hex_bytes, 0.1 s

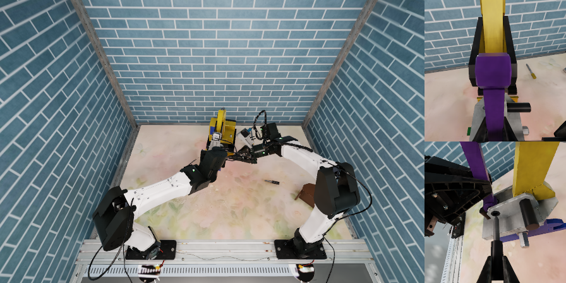R 109 659 460, -93 37 -5, 15 50 86, 13. L 21 618 479, 15 35 93, 99 2 -17, 14. Camera 874, 1 77 64, 100 -1 0

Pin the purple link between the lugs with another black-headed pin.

800800800800800800FFF7F280080F800800800FFF
